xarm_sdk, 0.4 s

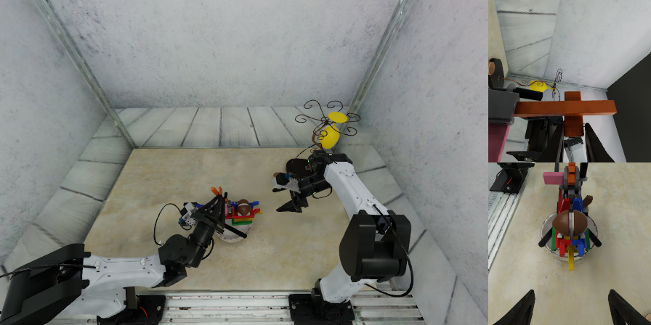R 290 -177 201, -4 78 -63, 100 6 2, 74. L 254 17 263, 90 -39 19, -3 37 93, 17. Camera -55 -55 792, 66 -1 -75, -1 -100 0
right.set_servo_cartesian([289.9, -177.2, 201.1, 178.5, -50.9, 94.6])
right.set_gripper_position(645)
left.set_servo_cartesian([253.8, 17.2, 263.3, 78.6, 18.9, 62.6])
left.set_gripper_position(151)

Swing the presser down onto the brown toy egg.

right.set_gripper_position(641)
left.set_servo_cartesian([255.3, 4.3, 263.9, 85.1, 8.9, 64.3])
left.set_gripper_position(142)
